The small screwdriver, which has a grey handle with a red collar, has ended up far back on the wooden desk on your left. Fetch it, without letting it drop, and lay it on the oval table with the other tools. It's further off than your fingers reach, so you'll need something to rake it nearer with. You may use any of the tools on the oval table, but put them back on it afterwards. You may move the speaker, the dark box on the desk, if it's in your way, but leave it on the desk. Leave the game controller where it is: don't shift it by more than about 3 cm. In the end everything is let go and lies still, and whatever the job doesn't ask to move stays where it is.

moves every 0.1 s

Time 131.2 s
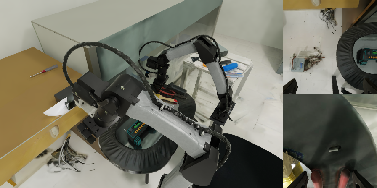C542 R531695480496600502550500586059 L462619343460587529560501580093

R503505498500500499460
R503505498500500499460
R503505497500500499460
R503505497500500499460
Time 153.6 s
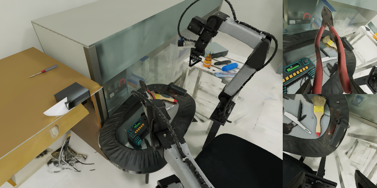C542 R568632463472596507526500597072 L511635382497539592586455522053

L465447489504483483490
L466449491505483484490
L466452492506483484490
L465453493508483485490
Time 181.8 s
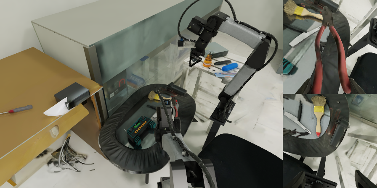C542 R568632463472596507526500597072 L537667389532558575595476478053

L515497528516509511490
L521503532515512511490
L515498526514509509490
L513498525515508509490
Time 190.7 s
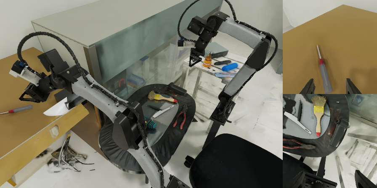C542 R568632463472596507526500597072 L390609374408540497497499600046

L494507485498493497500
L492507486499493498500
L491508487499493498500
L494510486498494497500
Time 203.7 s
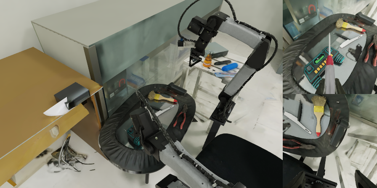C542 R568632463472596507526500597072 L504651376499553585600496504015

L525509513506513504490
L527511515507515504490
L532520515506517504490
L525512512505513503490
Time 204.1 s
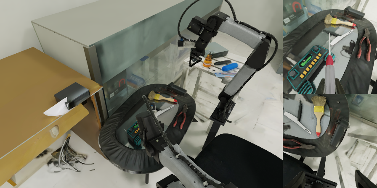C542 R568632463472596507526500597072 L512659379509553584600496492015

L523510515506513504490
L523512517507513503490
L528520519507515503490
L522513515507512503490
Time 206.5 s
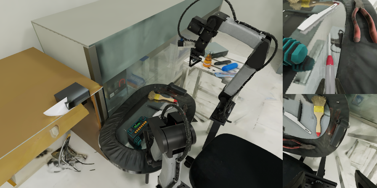C542 R568632463472596507526500597072 L525694388529551581595497468015

L507495500503504501490
L507495500503504501490
L507495500503504501490
L507495500503504501490
L507495500503504501490
L507495500503504501490
L506495500503503501490
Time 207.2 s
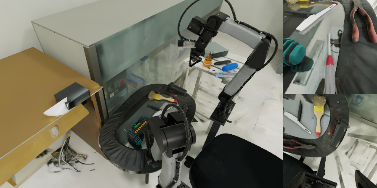C542 R568632463472596507526500597072 L526694388530551581594498467015

L504495500503502501490
L502495501
L501495502
L501496502
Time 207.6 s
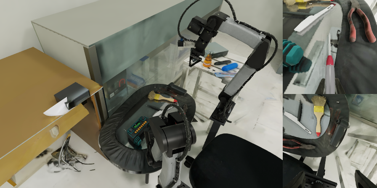C542 R568632463472596507526500597072 L526693388530550581594499466015

L500496502
L500496502
L500497501
L500497501
L500497501
L500497501
L500497501
L500497501
L500497501
L500497501
L500497501501501500525
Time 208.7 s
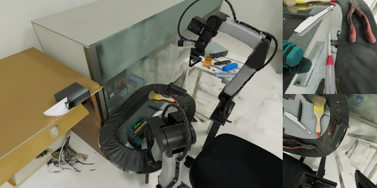C542 R568632463472596507526500597072 L526693388530550581594499466017

L500497501501501500525
L500497501501500500519
L499498501
L499498501
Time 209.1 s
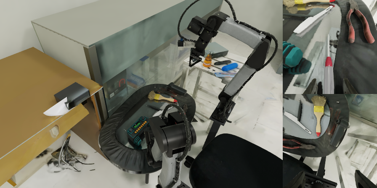C542 R568632463472596507526500597072 L527693388531550581594499465038

L499498501
L499494501
L499490500
L499482499
L499479498
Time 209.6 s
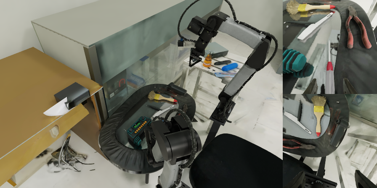C542 R568632463472596507526500597072 L527688388530547583594502465038

L499474497496500499500
L499471497495500498500
L499470495494500498500
L500474492492500497500
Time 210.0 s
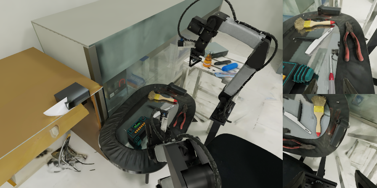C542 R568632463472596507526500597072 L527674389531543585593504464038

L500484491490499497500
L499491492490499497500
L498500493491499498500
L497503495493499498500
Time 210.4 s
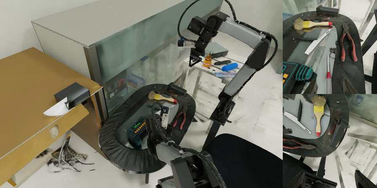C542 R568632463472596507526500597072 L527670387532548582593501463038

L497502497496499499500
L496498500
L496495502
L496495502
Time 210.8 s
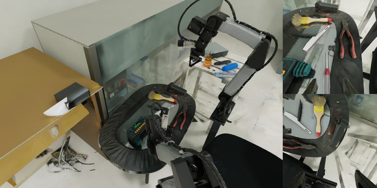C542 R568632463472596507526500597072 L527672387532549581593499463038

L496494502
L496494503
L496494503
L496494503
L496494503
L496494503
L497494503
L498496502
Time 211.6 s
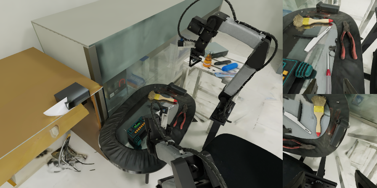C542 R568632463472596507526500597072 L527670387532549581593499464038

hold
hold
hold
hold
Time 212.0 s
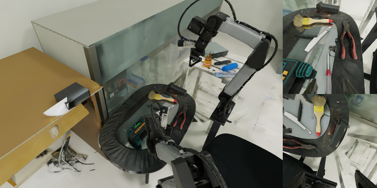C542 R568632463472596507526500597072 L527670387532549581593499464038

hold
hold
hold
hold
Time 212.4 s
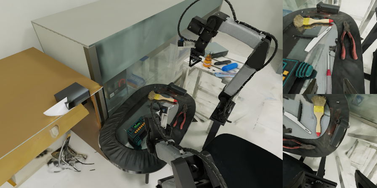C542 R568632463472596507526500597072 L527670387532549581593499464038

hold
hold
hold
hold
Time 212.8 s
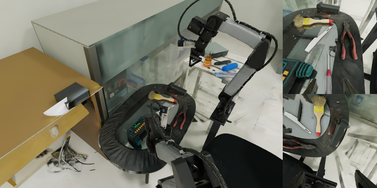C542 R568632463472596507526500597072 L527670387531549581593499464038

done
